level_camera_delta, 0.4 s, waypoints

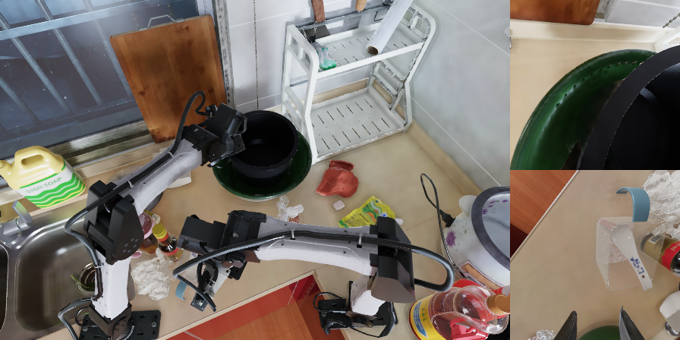R -95 718 215, -26 96 13, -87 -29 39, 33. L -85 710 563, 10 77 63, 93 -30 22, 14. Camera 875, -1 83 55, 100 1 0

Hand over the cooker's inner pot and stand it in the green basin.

R500500500500500500499 L497531491496497501486
